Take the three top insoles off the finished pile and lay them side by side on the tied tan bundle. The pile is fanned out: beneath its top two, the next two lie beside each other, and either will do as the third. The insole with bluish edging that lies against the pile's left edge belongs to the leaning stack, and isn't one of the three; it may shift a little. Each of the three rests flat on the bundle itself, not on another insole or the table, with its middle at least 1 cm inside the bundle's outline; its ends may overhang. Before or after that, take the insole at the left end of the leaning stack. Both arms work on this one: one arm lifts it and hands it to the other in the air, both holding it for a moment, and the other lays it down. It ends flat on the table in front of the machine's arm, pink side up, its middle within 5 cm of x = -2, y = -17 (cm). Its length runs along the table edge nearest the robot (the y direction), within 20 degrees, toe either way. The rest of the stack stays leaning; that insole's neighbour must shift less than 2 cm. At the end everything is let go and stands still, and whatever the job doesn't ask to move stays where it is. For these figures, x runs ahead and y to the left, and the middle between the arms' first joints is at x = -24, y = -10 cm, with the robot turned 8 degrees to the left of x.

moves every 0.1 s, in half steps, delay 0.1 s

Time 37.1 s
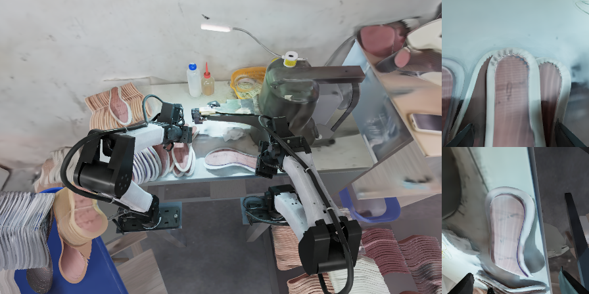C560 R533686340476593528481524405075 L458699381515585550599490487069

L500508497
L501504499
hold
hold
L501500499500500500471
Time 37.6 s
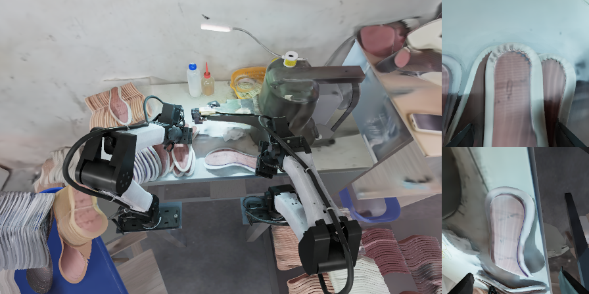C560 R533686340476593528481524405075 L458700381515586549599490487069

L501500499500500500471
L499500499500500500486
L499500499500500500485
L499500499500500500485
L493478507503498500490
L488456516506496500490
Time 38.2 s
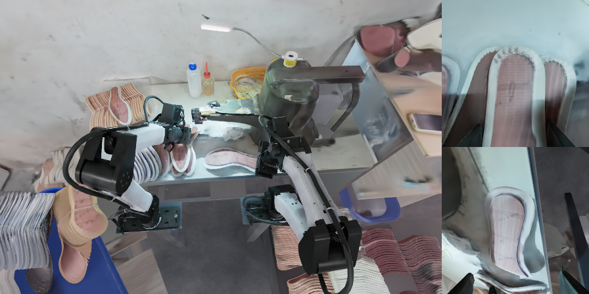C560 R533686340476593528481524405075 L459700381515586549599490487056

L495432511506498500490
L506410508508502500490
L507402515514502497490
L505404521517500497490
L503428520514500497490
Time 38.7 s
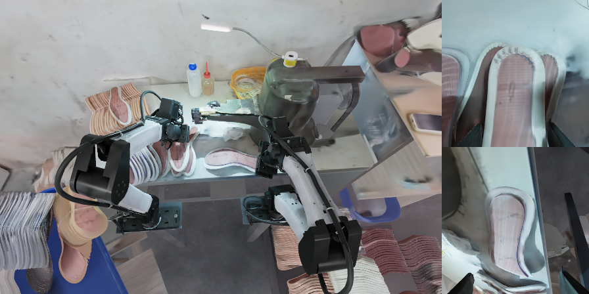C560 R533686340476593528481524405075 L458693378514588546599490487056

L503448520513500498490
L505460518511500497490
L503460517510500498490
L503462517510500498490
L505460518511500497490
L503466517511500497490
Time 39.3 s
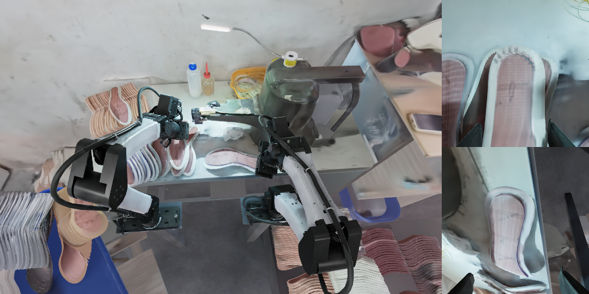C560 R533686340476593528481524405075 L458689379515587548599490487056

L502478510507500498490
L500492506
hold
hold
hold
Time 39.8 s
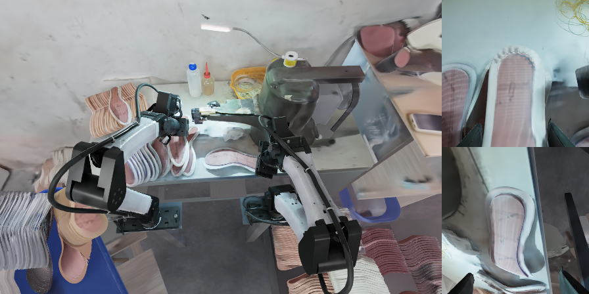C560 R533686340476593528481524405075 L459685381516585551599490487056

L470494508499496501490
L442488517499490504490
L440486520499490504490
L433488522499492504490
L428490520496494504490
L419490522494494506490
